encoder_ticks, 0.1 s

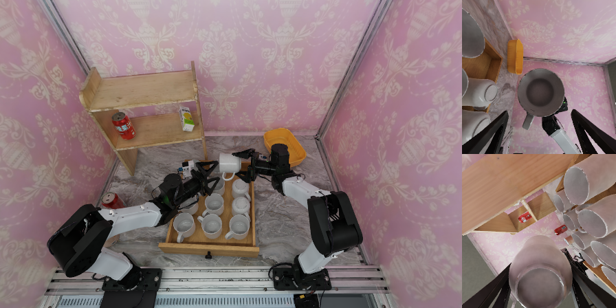R joints 14 93 51 24 -58 104, 367 -70 229, 30 94 -16, -50 1 -87, 76. L joints -38 87 36 47 11 -93, 326 6 230, 65 -76 -5, 8 0 100, 94. Camera -125 -55 890, 63 0 -77, 0 -100 -1
2211,3105,2633,2324,1392,3230,76,1616,3035,2457,2587,2176,987,94

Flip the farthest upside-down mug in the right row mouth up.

2211,3105,2633,2324,1393,3230,62,1617,3041,2477,2554,2176,987,94
